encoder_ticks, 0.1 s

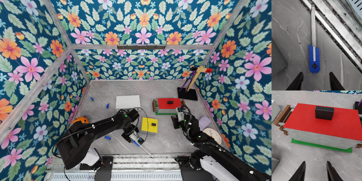R joints 20 48 14 1 6 5, 272 -228 105, 80 17 -57, 21 -98 0, 36. L joints -46 89 51 -49 26 86, 130 73 64, -29 -32 -90, -75 66 0, 48. Camera -44 63 804, 63 0 -77, 0 -100 0
2275,2599,2211,2057,2119,2104,36,1529,3058,2632,1487,2338,3023,48

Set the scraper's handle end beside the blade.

2275,2599,2211,2057,2119,2104,37,1517,3076,2608,1543,2337,2987,48
